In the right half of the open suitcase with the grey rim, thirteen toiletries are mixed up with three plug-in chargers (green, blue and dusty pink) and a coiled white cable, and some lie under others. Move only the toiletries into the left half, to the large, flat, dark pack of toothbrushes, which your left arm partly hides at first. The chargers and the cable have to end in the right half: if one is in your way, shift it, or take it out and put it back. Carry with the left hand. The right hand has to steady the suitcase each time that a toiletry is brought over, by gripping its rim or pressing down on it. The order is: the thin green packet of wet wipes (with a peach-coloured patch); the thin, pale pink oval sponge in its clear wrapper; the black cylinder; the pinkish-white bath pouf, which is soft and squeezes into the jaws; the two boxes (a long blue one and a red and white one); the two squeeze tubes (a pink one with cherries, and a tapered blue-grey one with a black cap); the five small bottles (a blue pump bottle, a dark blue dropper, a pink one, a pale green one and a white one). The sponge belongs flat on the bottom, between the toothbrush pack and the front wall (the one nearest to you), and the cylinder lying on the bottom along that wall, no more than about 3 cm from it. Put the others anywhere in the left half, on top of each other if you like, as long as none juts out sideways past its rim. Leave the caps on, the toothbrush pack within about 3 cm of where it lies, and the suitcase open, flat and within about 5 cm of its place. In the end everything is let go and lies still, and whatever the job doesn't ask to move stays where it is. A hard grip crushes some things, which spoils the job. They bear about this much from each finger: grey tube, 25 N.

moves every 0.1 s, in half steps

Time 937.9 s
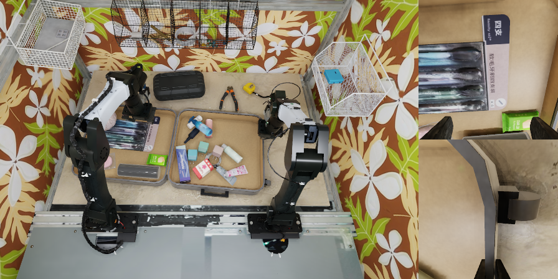C561 R564729375485599507598515491009 L436712385504600503599497485076

L432468518512512496500
L432468518512512496500
L432466518512512496500
L432464521514512497500
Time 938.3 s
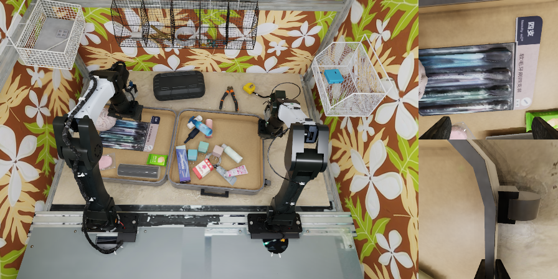C561 R564729375485599507598515491009 L422711387504600504598496482079

L434462524514512497500
L434460529517512498506
L435460530515512499506
L434466529512512498506
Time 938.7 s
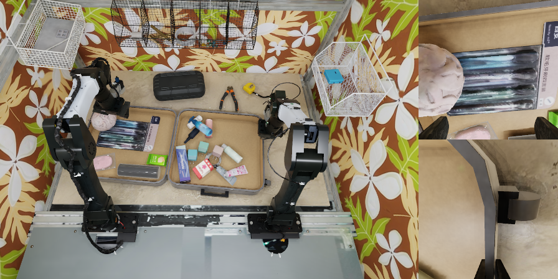C561 R564729375485599507598515491009 L411709389504599509598498480084

L433472527511512499500
L459488517505510497500
L465498514501510497500
L469498514501510497500
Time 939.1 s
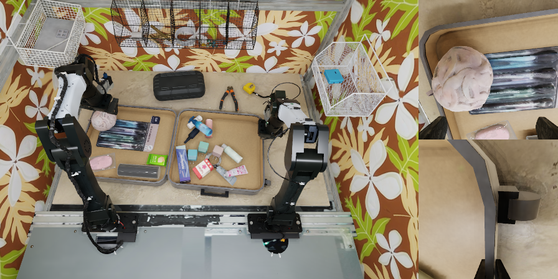C561 R564729375485599507598515491009 L399705392503599513597500478087

L466494518503508496500
L475494513503506496500
L482494512503504496500
L486496512503506496500
